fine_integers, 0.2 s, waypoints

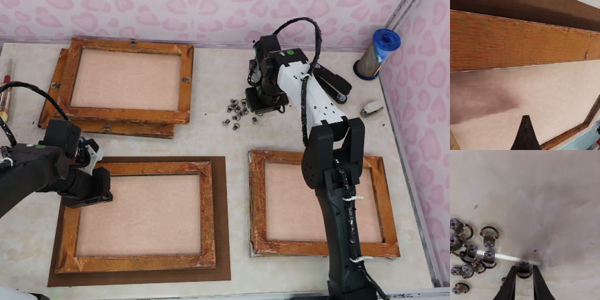R 522 -187 14, 13 2 -99, 23 -97 1, 20. L 266 198 38, 1 -42 -91, 9 -90 42, 0. Camera -8 11 863, 43 -10 -90, -4 -100 9
52178,-18671,1397,-31062,-3663,-2038,1997,26612,19788,3769,27037,1199,-69,0

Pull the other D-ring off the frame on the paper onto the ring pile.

51240,-18668,19,-31007,-3630,-1282,2793,24593,21070,1985,27820,1601,-1023,0
